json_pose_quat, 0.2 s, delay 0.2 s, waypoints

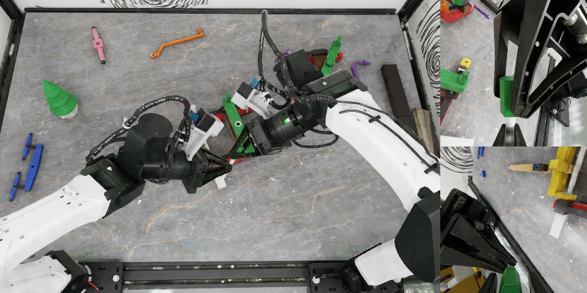R 236 -46 186, -25 74 -63, 33 -55 -77, 30. L 213 -19 170, 10 -90 -42, -75 -35 56, 7. Camera -7 5 853, 36 -2 -93, -1 -100 2
{"right": {"position": [0.236, -0.046, 0.186], "rotation": [0.429, -0.878, -0.207, 0.040], "gripper": 0.030}, "left": {"position": [0.213, -0.019, 0.170], "rotation": [0.469, 0.780, -0.323, 0.261], "gripper": 0.007}}

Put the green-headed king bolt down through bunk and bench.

{"right": {"position": [0.239, -0.046, 0.188], "rotation": [0.431, -0.877, -0.211, 0.033], "gripper": 0.024}, "left": {"position": [0.214, -0.018, 0.169], "rotation": [0.466, 0.782, -0.320, 0.263], "gripper": 0.000}}
